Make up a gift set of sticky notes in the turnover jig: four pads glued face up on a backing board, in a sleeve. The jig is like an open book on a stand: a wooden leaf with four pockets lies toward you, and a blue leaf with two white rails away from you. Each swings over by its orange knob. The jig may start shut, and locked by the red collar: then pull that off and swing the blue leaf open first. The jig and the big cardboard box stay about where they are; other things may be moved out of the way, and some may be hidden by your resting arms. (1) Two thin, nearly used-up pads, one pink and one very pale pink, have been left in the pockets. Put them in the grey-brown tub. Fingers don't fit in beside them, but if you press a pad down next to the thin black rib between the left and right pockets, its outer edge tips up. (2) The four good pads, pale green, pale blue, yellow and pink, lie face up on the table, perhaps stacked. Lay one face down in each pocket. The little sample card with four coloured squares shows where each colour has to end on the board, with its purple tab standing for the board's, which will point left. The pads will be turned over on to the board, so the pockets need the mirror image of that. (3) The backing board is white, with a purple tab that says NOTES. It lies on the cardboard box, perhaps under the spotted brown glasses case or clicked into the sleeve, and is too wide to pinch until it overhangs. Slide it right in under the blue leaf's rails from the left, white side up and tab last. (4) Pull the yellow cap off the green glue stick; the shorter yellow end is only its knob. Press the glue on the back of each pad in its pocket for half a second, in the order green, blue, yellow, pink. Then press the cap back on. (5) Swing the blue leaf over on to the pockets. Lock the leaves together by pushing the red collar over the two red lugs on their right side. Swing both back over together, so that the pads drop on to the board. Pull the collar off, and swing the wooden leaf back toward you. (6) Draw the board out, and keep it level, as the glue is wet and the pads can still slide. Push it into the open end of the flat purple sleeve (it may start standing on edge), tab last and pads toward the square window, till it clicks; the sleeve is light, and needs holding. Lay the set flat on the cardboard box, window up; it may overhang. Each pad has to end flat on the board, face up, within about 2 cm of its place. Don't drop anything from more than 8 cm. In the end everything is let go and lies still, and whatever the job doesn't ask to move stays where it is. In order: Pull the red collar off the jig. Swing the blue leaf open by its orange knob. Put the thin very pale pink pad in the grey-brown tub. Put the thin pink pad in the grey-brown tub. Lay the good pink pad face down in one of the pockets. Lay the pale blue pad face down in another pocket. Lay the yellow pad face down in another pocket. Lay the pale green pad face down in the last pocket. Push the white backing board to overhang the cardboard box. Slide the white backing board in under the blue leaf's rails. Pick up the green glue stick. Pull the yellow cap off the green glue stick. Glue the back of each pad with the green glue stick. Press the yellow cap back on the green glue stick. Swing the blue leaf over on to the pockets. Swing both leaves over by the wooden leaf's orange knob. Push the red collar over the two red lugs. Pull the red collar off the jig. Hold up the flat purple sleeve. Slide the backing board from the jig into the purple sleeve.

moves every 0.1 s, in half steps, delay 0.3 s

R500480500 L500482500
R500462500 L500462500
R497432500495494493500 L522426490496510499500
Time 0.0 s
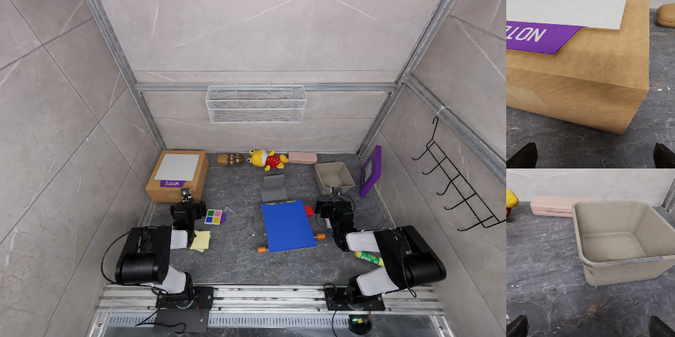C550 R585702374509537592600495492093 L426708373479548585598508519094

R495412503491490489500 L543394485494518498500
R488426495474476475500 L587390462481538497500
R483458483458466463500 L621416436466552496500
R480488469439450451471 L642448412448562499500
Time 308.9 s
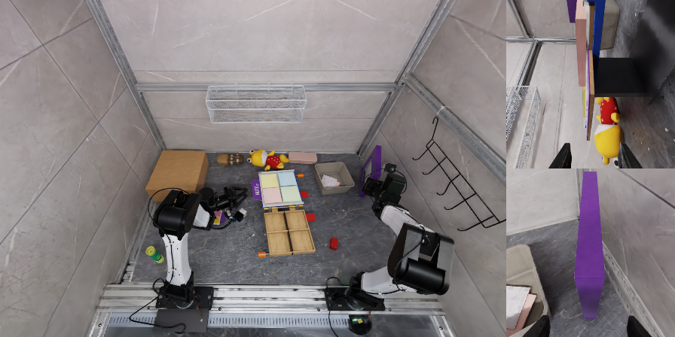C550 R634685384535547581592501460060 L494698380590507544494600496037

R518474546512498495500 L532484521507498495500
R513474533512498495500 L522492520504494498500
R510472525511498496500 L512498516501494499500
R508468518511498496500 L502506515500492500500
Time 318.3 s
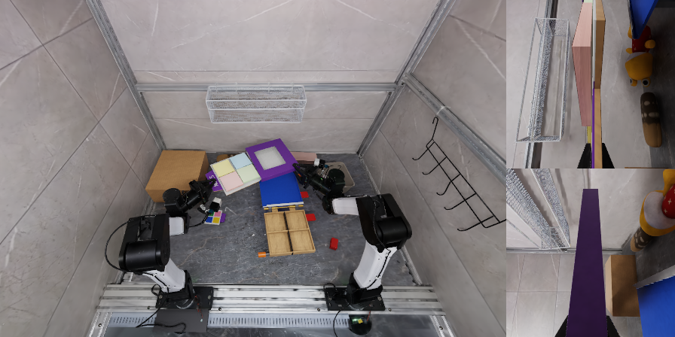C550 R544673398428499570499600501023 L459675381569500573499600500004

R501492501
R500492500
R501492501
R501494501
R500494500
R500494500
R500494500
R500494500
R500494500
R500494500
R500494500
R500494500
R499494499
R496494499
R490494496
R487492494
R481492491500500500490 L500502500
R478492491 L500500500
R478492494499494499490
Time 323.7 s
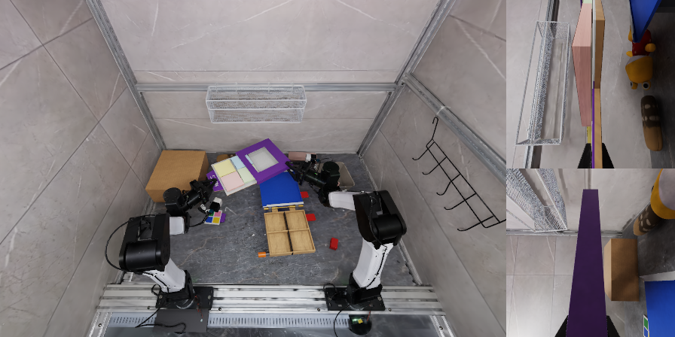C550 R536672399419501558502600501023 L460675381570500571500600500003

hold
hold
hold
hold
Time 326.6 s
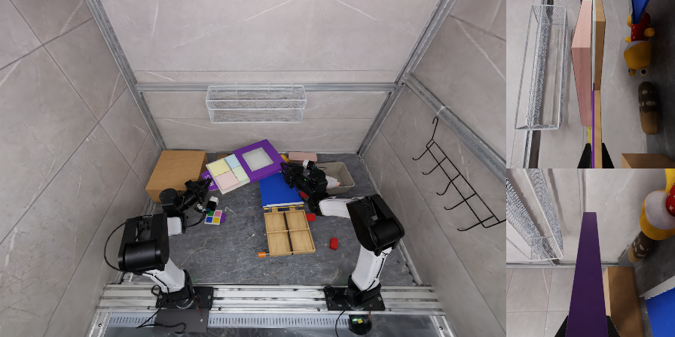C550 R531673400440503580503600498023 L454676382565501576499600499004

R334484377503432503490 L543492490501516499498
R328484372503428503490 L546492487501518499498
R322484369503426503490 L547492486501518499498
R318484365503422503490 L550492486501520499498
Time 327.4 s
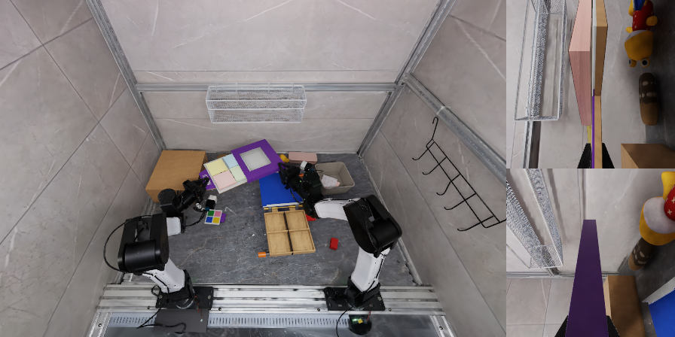C550 R528673400447503585503600498023 L452676383561502579499600499004

R326484367503416503490 L558492482501524499498
R329484367503418503490 L558492482501524499498
R336484371503420503490 L558492482501524499498
R345484373503422503490 L558492482501524499498
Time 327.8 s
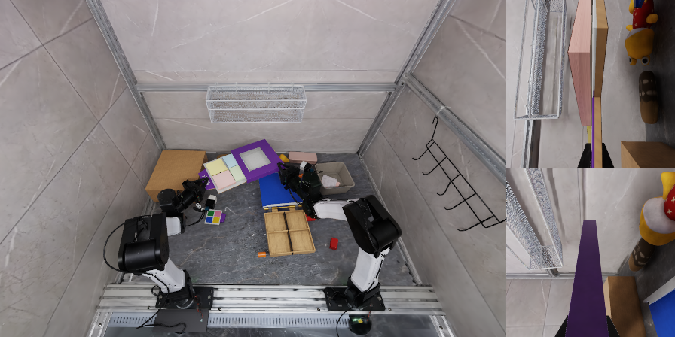C550 R528673400448503585503600498023 L451676384560502580499600498004

R348484373503422503490 L558492482501524499498
R351484376503422503490 L558492482501524499498
R349484375503422503490 L558492482501524499498
R349484375503422503490 L560492481501526499498
R349484375503422503490 L558492482501524499498
R349484375503422503490 L558492482501524499498
R349484375503422503490 L558492482501524499498
R349484375503422503490 L558492482501524499498
R349484375503422503490 L558492482501524499498
R349484375503422503490 L558492482501526499498
R349484375503422503490 L558492482501526499498
R349484375503422503490 L560492481501526499498
R349484375503422503490 L558492482503524500498
R349484375503422503490 L558492482503524500498
R349484375503422503490 L558492482503526500498
R500500500500500500490 L500500500500500500498
hold
R491500495
R487498494 L504500498
R487500494500494500490 L504500498
R488500495500494500490 L504500498
R490498499500490500490 L504500498
R493500505500488500490 L504500498
R493498507499486501490 L504500498
R492498512499482501490
R492498515499480501490
R494500516499480501490
R490500515499478501490
R488500513499476501490
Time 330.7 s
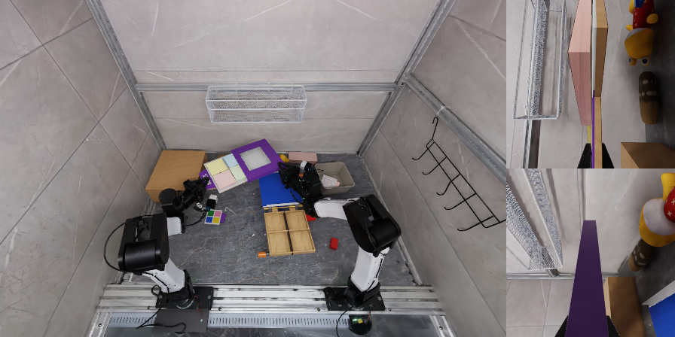C550 R528674401447503584503600498023 L452676384560502580499600498004

R481500507499480501490 L496500499
R477500501499482501490 L494500500
R474500496499486501490
R473500492499488501490
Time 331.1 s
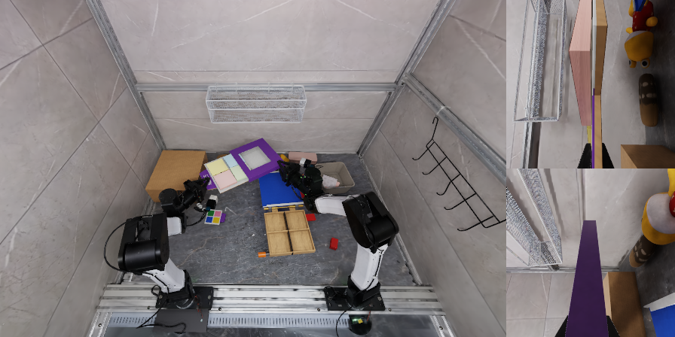C550 R528674404441503580503600498023 L452676383561502579499600498004

R468500488499488501490
R467500489499488501490
R462500485499488501490
R456498483499488501490
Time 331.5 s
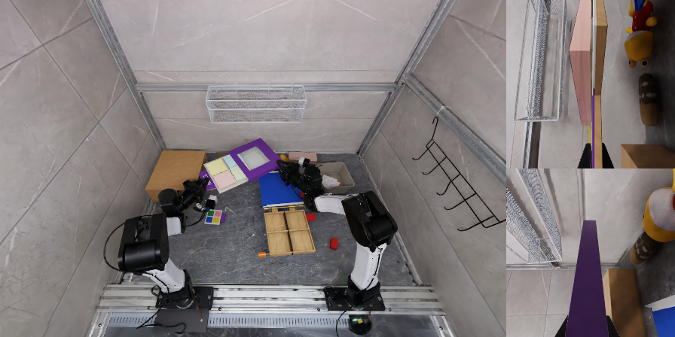C550 R527674404439503579503600498023 L452676383561502579499600498003

R452498482499486501490
R449498479499486501490
R450498478499486501490 L504500501
R452498479499484501490 L504500501
R453498480499484501490 L506500500
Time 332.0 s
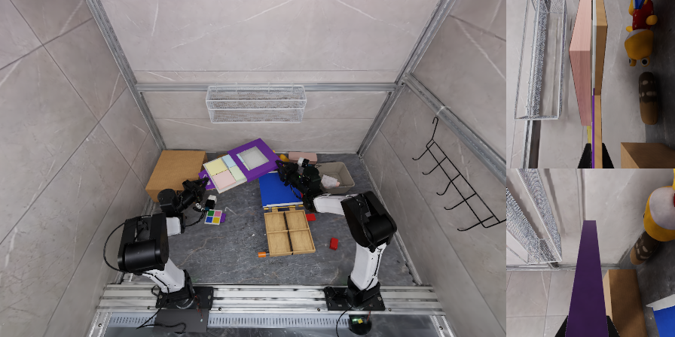C550 R526674404440503580503600498023 L451676383560502580499600498003

R456498480499482501490 L506500500
R458498481499484501490 L506500500
R458498481499484501490 L506500500
R458498481499484501490 L506500500
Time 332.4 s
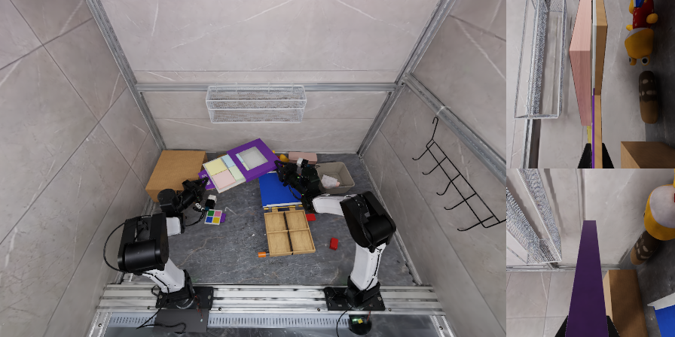C550 R525674403441503580503600498023 L451676384560502580499600498003

R462498482499484501490 L506500500
R472498486501486501490
R485498490501490501490
R490498491503492500490
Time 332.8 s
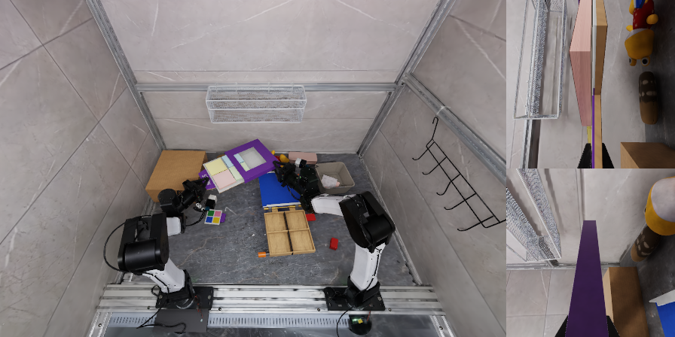C550 R522674402439504579502600497023 L451676384560502580500600498004

R491496492503494500490
R491496492503494500490
R493496493503494500490
R493496493503494500490
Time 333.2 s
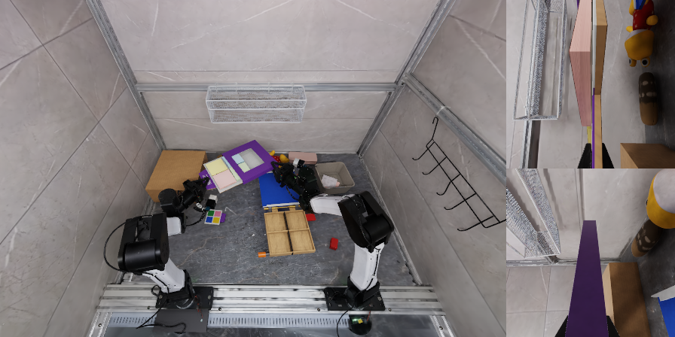C550 R521674402437504578502600496023 L452676384560502580500600498003

R493496493503494500490
R493496493503494500490
R493498493503494500490
R493498493501494501490
R493498493501494501490
R493496493
R493498493
R490498491
R485498490
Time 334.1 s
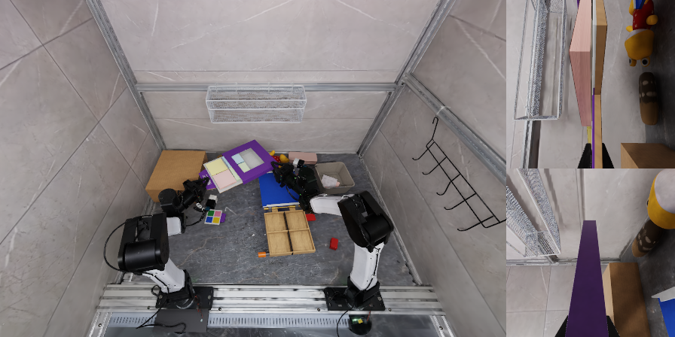C550 R521674402437504578502600497023 L452676384560502580499600498003

R479498484
R472498480
R465498477
R457498473
R453498469500494500490 L503500500499502499498
R451498468499494501490 L504500498
R451498468 L506500500
R451500468 L507500501
R453500466 L507500501
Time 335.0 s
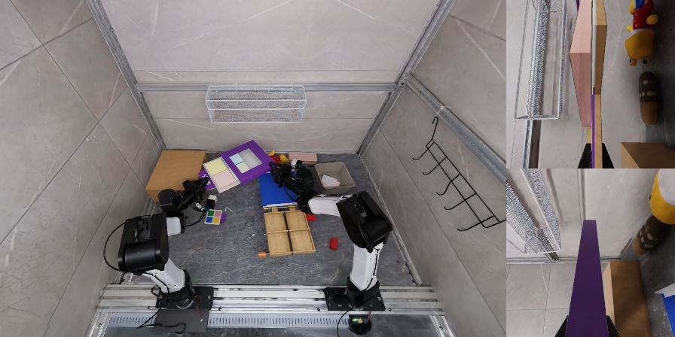C550 R518674401437503577502600498023 L451676383560501580500600499003

R454500467 L507500501
R458500469 L507502501
R463498470 L504502501
R469498475500506500490
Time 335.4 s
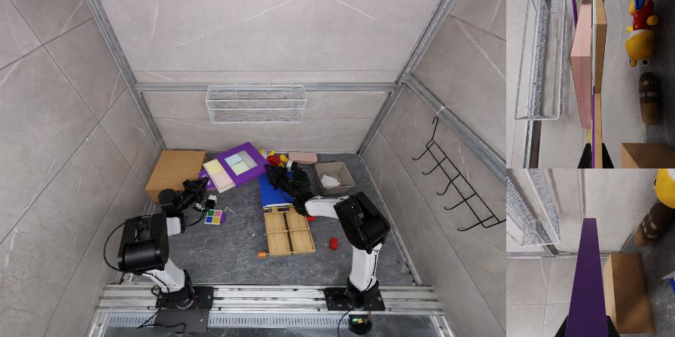C550 R513674398435503576502600498023 L451676383561501580500600499003

R472498478500508500490 L496500502
R473498479501510501490 L496500502
R478496480501512501490 L495500503
R484496485501512501490 L495500503
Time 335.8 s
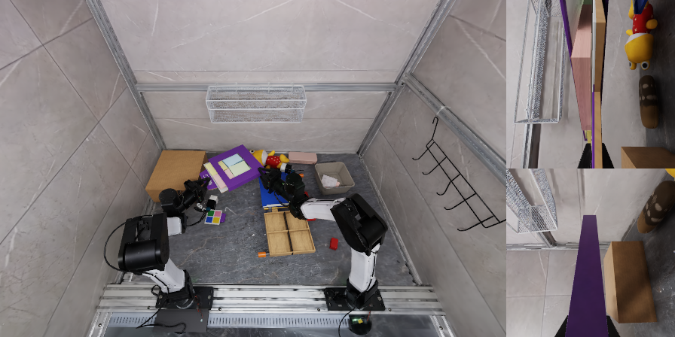C550 R505674393432503573502600497023 L453676383562501579500600499003

R482496487501510501490 L495500503
R485496490501508501490 L493500505
R479494487501506501490 L493500505
R472494483501506501490 L495500503
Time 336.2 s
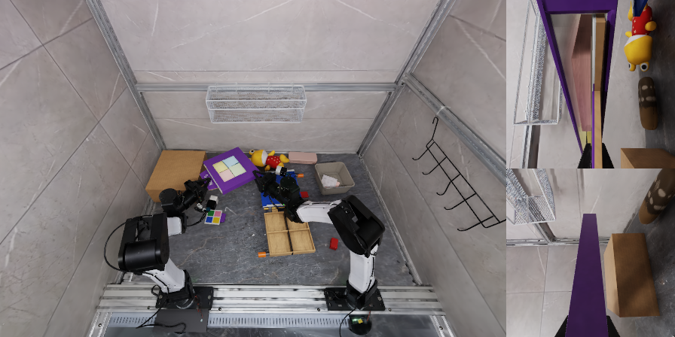C550 R500674389432504573501600496023 L453676383562502578500600498003

R465494479 L495498503
R459494477501504501490 L496498504
R456492474 L499498504
R454490473504500501490 L502496504
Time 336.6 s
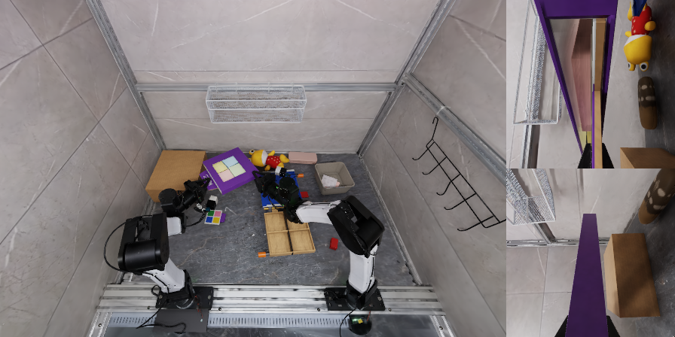C550 R500674389433504574501600496023 L453676383562502578500600498003

R450488472 L504494504
R453488472 L506494502
R454486473 L509494502
R457486473 L513494501
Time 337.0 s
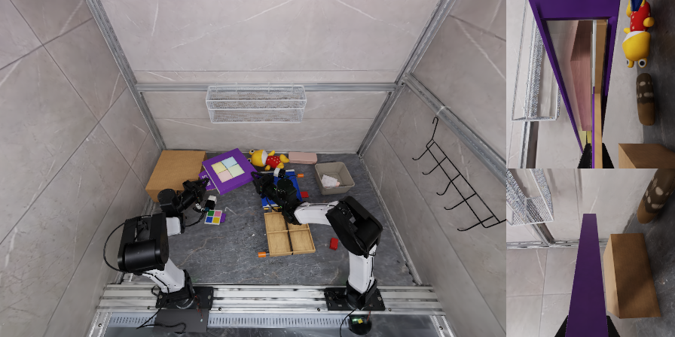C550 R498675388434504575501600495023 L451677383561503579499600497004

R459486474504496501490 L513494501
R463486475 L514494499
R466486475 L514492499
R473486479504500501490 L514494499
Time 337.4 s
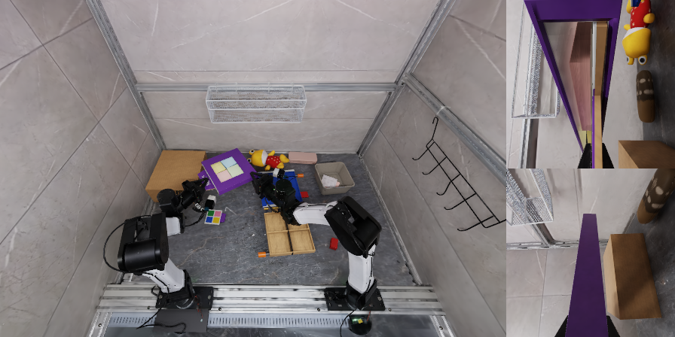C550 R498675388435504576501600495023 L450677383560503580499600497003

R482486484503502500490 L514494499
R491486486503504500490 L514492499
R496488489503508500490 L514494499
R499488489503508500490 L514494499
R501488490503508500490 L514494499
R501486490503508500490 L514492499
R501486490503508500490 L514494499
R501488490503508500490 L514494499
R501486490503508500490 L514494499
R501486490503508500490 L514492499
R501488490503508500490 L514492499
R501488490503508500490 L514492499
R501488490503508500490 L514494499
R501488490503508500490 L514492499
R501488490503508500490 L514492499
R501488490503508500490 L514494499
R501488490503508500490 L514494499
R501488490503508500490 L514494499
R499488489503506500490 L514492499
R499488489503506500490 L511494499
R496486489503502500490 L510492498
R492486488503498500490 L507492498
R491488486504496498490 L507492498
R489488485504494498490 L504492498
R489488485504494498490 L504492498
R489486485506494500490 L504492498
R489486485506494500490 L504492498501502499514
R489486485504494498490 L504492498
R491488486503494500490 L503492497
R497488492 L499492499500500494492
R495488493 L499492499500500494493
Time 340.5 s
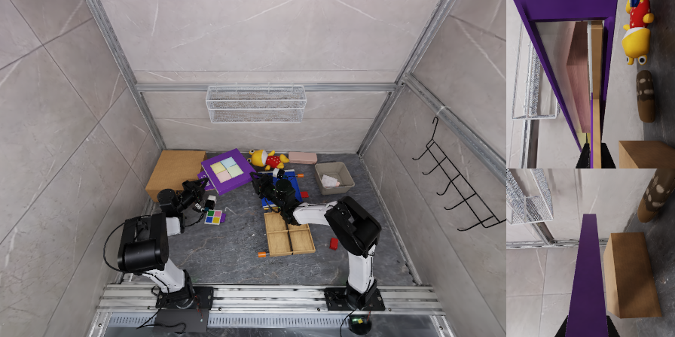C550 R497675388434504575501600495023 L451677383560503580498600498006

R495490493 L499492499
R495492493 L499492499
R495492493 L499492499
R495492493 L499494499498500496527
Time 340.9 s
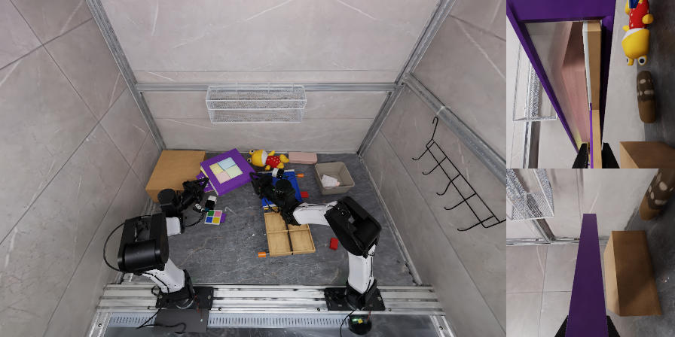C550 R497675387433503574501600497023 L451677383561503579497600498010

R497494495 L499496499500500497527
R497494495 L492500491499500499515
R503508503 L482498484
R503510503 L467502462
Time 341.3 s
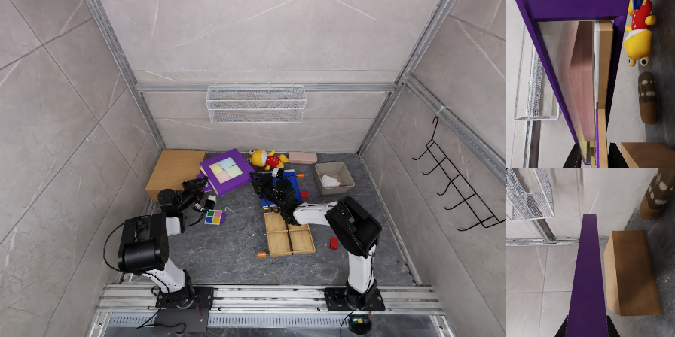C550 R496674387433503574500600497023 L451676383561502579499600498029

R506510505 L451502443
R512510511500506497490 L443492431500492503500
R523510523500512497490 L443482428500490503500
R535510533500520497490 L445452433500480503500
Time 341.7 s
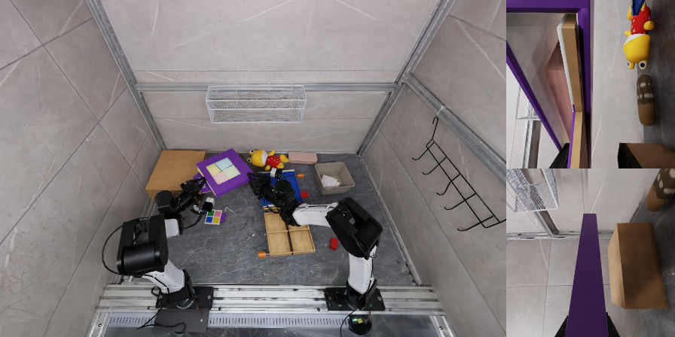C550 R494672385431502572500600497023 L450676381563502578500600498036

R545514545498526496490 L447430439502472504500
R550526552495530493490 L447408442500462503500
R556546560491536486490 L444400442499456501500
R550560555486534485490 L443408447493454499540
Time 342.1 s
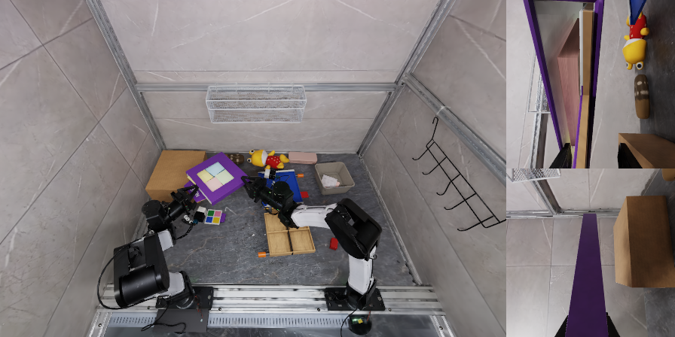C550 R488670378422499562498600499023 L445673369563502577501600497036

R535556539489530485490 L441410455491454498540
R530554535489528485490 L446424471496460499538
R514516515497514500490 L451472483485466492518
R493470496506502511490 L455516503481472488509
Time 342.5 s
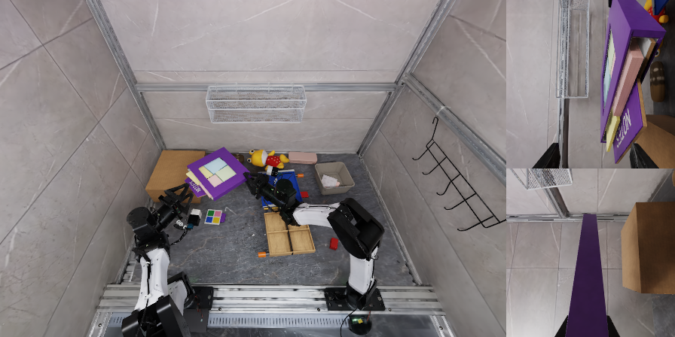C550 R492669382425498566498600500023 L441653356552499585499600502066

R484444491512496519490 L457524510482474490500
R485444490512494519490 L462514509490478496500
R484446488511494518490 L465506509496478499500
R487452491511494515490 L466502508497478500500
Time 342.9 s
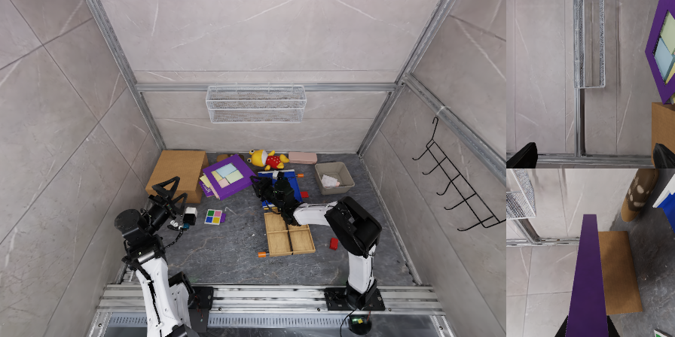C550 R497680387434512574509599492023 L439644351546498589498600504093

R491462495508496512490 L466500508499478501500
R496470499506498508490 L471498506499482501500
R499480499 L479498506500488503500
R499486499 L486498504500492503500
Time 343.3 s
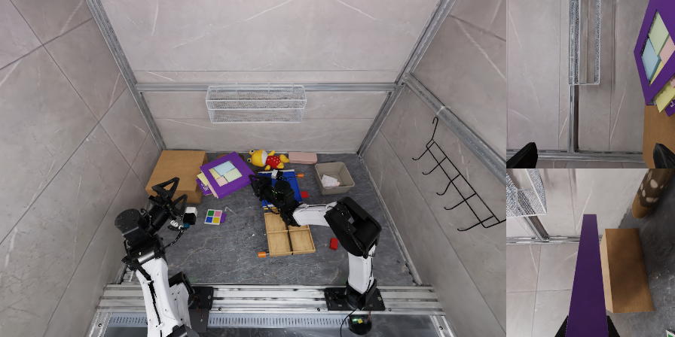C550 R496677386433506574504600495023 L438646351543500590501600499093

R499490499 L496500502
R499490499
R500490500
R500492500
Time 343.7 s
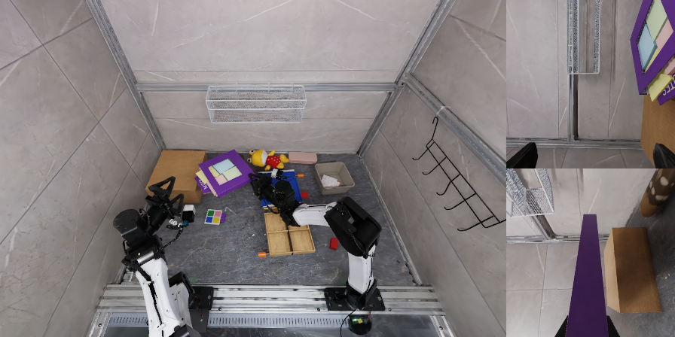C550 R496675386432503573501600497023 L435645352538501593500600499093

R500492500 L503496500
L503498500
hold
R500504500
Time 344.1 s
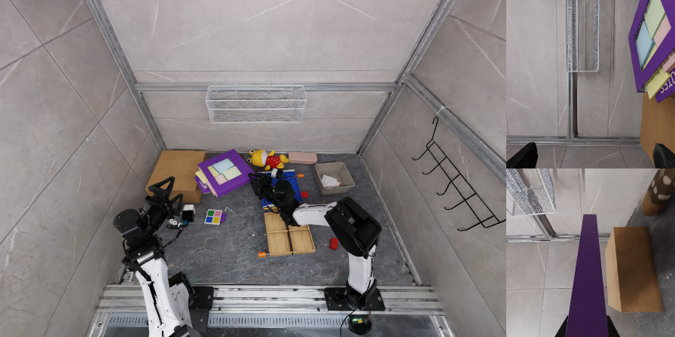C550 R496674386432502573501600497023 L434646352536502593500600498093

R500508500
R500508500
R500506500
R500506500
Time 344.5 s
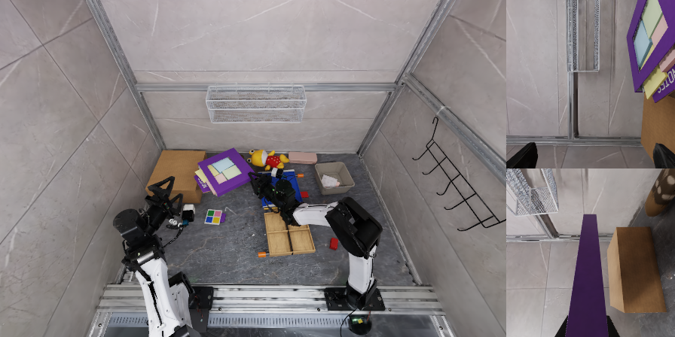C550 R496673386432502573500600498023 L434645352536501593500600499093

R500506500
R500506500 L503514503500506500460
R500506500 L506528508500510500460
R500504500 L517566517500524500462
R500504500 L524604524497534500483
L531622528497542500491
L538614526503546503500
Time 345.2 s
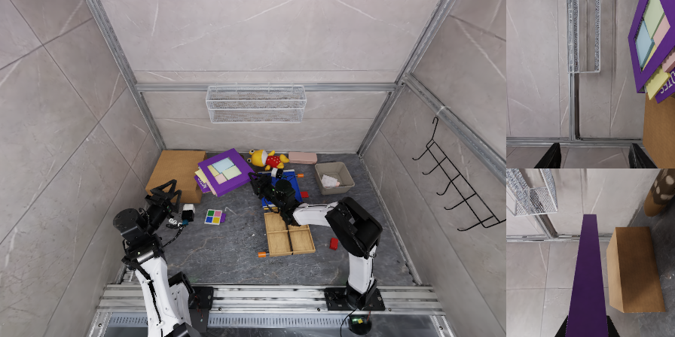C550 R496673386432502573501600498023 L434646353538501593499600499050

L548580524513540506500
L550556522516532509500
L546520517520522510500
L536506516519512509500
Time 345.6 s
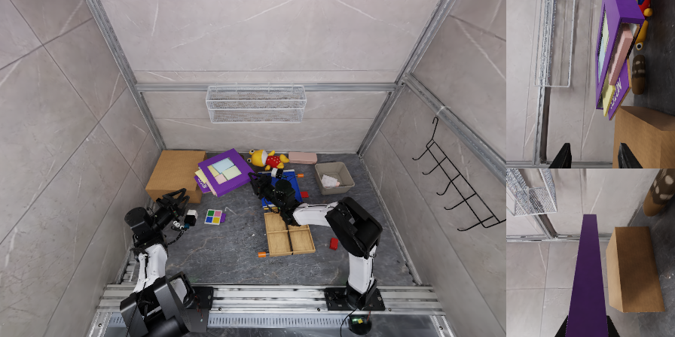C550 R496673386432502573501600497023 L436669360553507585505599489037

L523502507513506506500
L511502502507502504500
L503506497
L501510496
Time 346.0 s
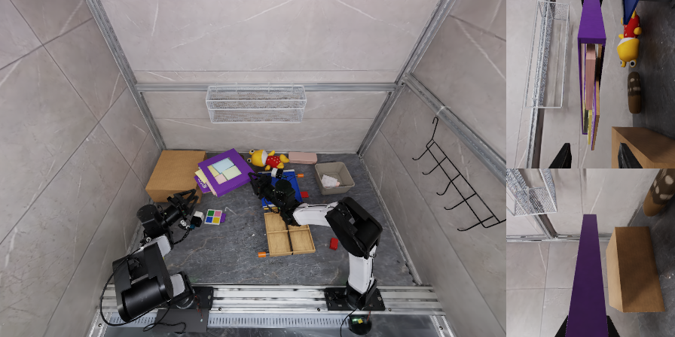C550 R496673386432502573501600497023 L442675364562504578501600494037

L503512497
L501514496
L501514496
L503512497
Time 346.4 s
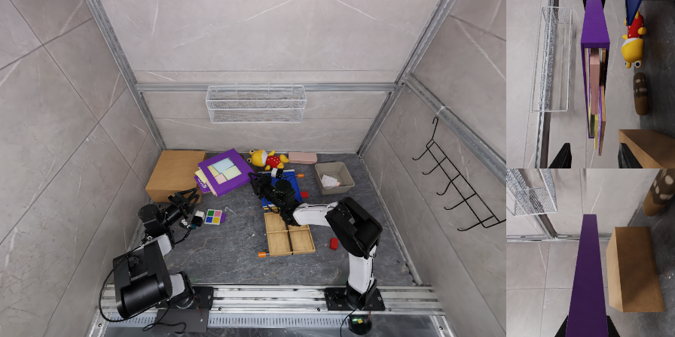C550 R496673386432502573501600497023 L443673365563502578499600499037

L501506499
hold
hold
hold
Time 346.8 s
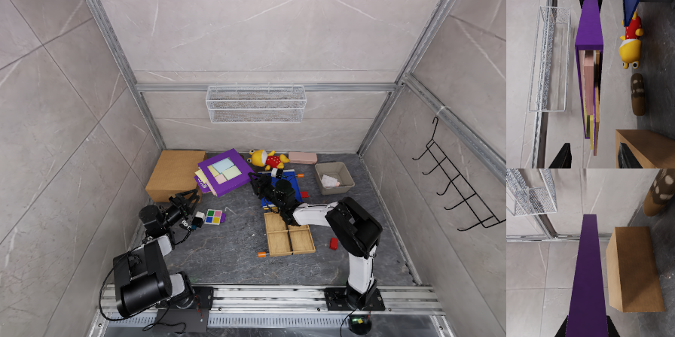C550 R496673386432502573501600497023 L444675364563503578500600497037

L504500504
L507500507
L515500519
L520500529
L523496537503496500500
L523488544506494500500
L515480543508494499500
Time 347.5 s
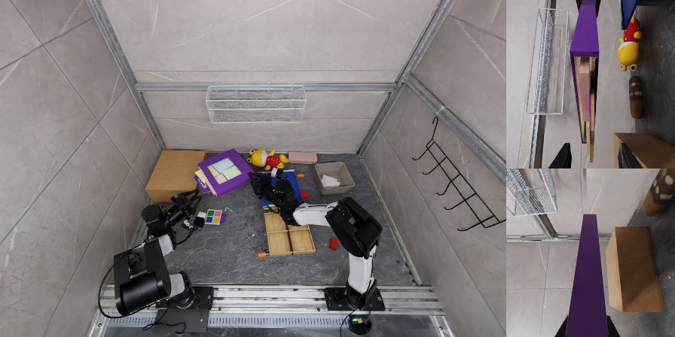C550 R496673386432502573501600497023 L445676365564503577500600496037

L508476539508494499500
L500476530507494498500
L497476521506494500500
L495478514504496498500
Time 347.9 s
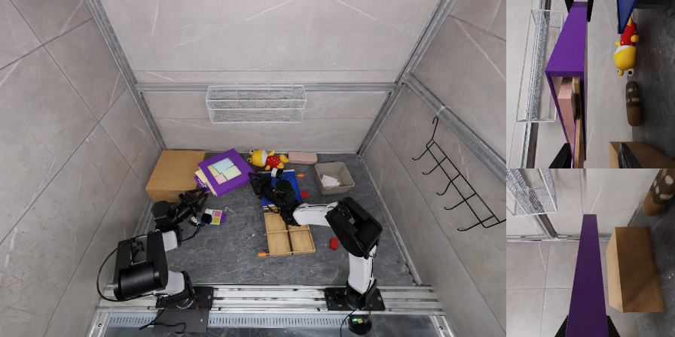C550 R496673386432502573501600497023 L451678369564505577499600494037

L495480512
L496480510
L498480509
L499484507504500498464
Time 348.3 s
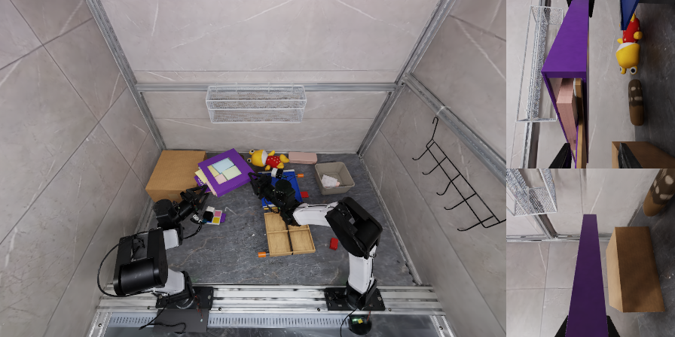C550 R496673386432502573501600497023 L452678371563504578499600495037

L500492503501500499464
L500494500501500499487
hold
hold
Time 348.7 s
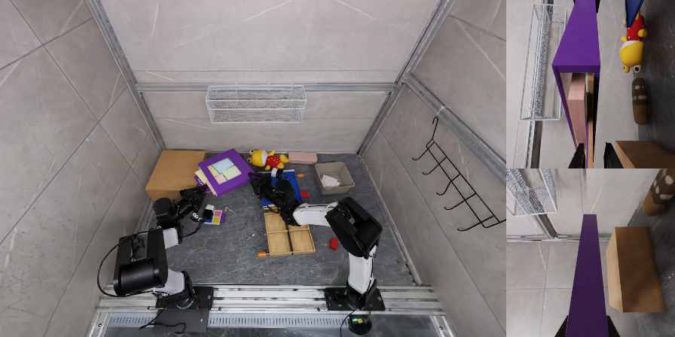C550 R496673386432503573501600497023 L451676373562503578500600497009

hold
L500500500
R499500499 L501500501
R497500497500498500490 L504500501
R496500496 L506500502
R493500493500496500490 L506500502
R488500492500494500490 L506500502
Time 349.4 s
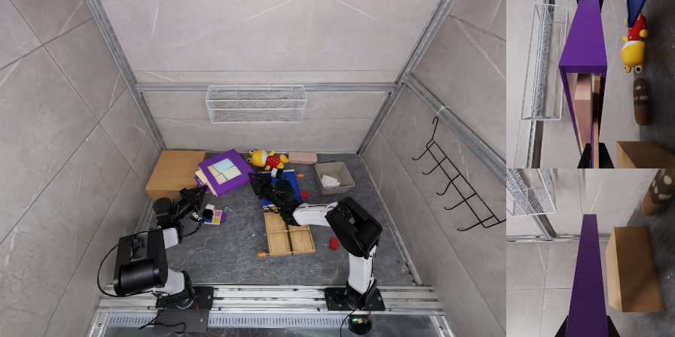C550 R496674386432503573501600497023 L451676373562502578500600497004

R484500488500490500490 L509500502
R479500484500486500490 L510500504
R473500479500484500490 L512500505
R469500475500480500490 L513500503
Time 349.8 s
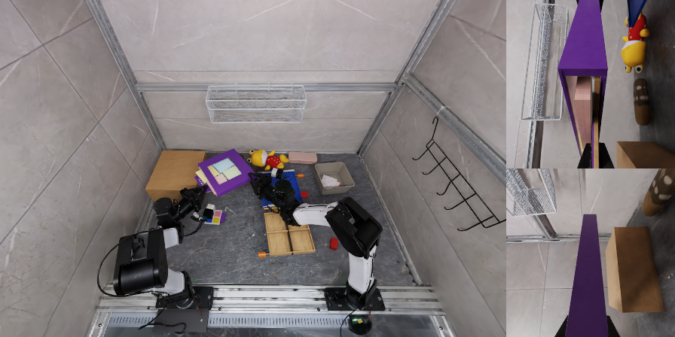C550 R496673386432503573501600497023 L452676373562502578500600497004

R464500471500480500490 L513500503
R458500469500478500490 L513500503
R458500469500478500490 L513500503
R458500469500478500490 L513500503
